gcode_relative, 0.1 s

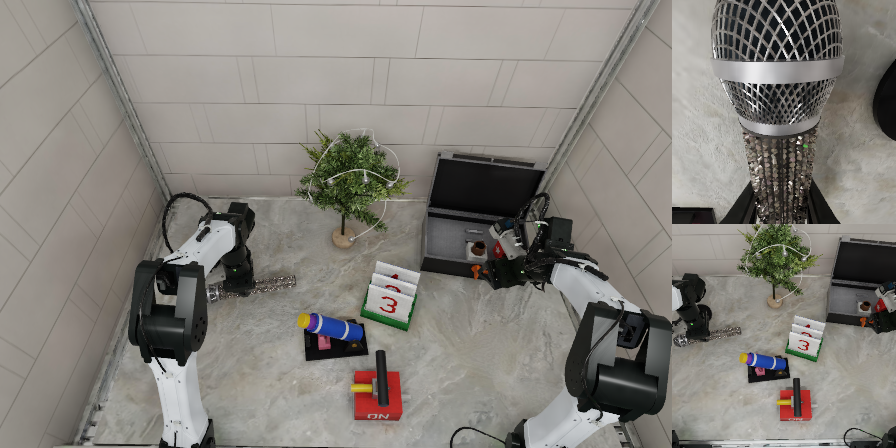R 411 -340 122, 54 25 -81, -36 93 4, 76. L 383 274 70, 3 2 -100, 98 19 3, 35. Camera -129 54 922, 65 -1 -76, 0 -100 1

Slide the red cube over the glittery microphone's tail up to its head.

T1 G91 G1 X13.4 Y-12.3 Z0.3 A0.0 B-0.9 C-2.2 S76.5
T2 G91 G1 X-0.5 Y0.6 Z-5.4 A0.0 B0.3 C-0.1 S18.6
